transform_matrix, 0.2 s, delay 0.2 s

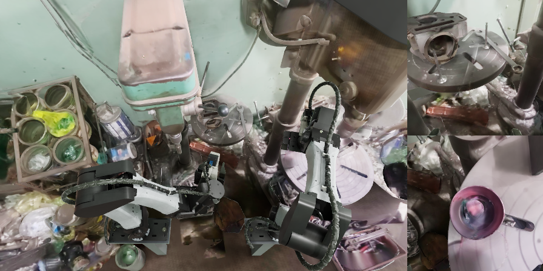R 267 -330 97, 51 -10 -85, -19 -98 0, 93. L 204 -31 67, 92 -29 -26, -31 -95 -2, 51. Camera -184 -11 817, 56 3 -83, 1 -100 -3
right matrix: 0.837 -0.194 0.512 0.267 -0.166 -0.981 -0.101 -0.330 0.521 0.000 -0.853 0.097; gripper: 0.093
left matrix: 0.239 -0.309 0.921 0.204 -0.099 -0.951 -0.293 -0.031 0.966 -0.020 -0.258 0.067; gripper: 0.051

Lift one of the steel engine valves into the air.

right matrix: 0.837 -0.193 0.511 0.267 -0.165 -0.981 -0.101 -0.330 0.521 0.000 -0.854 0.097
left matrix: 0.171 -0.278 0.945 0.210 -0.061 -0.960 -0.272 -0.044 0.983 -0.011 -0.181 0.084; gripper: 0.050
